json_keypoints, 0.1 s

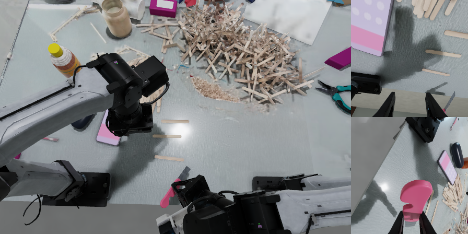R -4 14 103, 28 61 -74, 72 38 58, 23. L 142 129 118, -19 0 -98, 14 -99 -2, 45. Camera 4 20 717, 29 1 -96, 2 -100 0
{"right": {"points": [-37.6, -59.7, 192.1, -19.8, 5.4, 90.6, 10.9, 21.8, 115.6]}, "left": {"points": [164.7, 129.1, 236.3, 146.3, 96.5, 117.7, 137.4, 160.9, 119.2]}}

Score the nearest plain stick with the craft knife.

{"right": {"points": [-23.6, -59.1, 187.0, 1.6, -22.2, 75.2, 16.6, -11.6, 83.9]}, "left": {"points": [164.4, 134.7, 246.6, 146.2, 102.8, 127.7, 138.9, 168.0, 129.5]}}
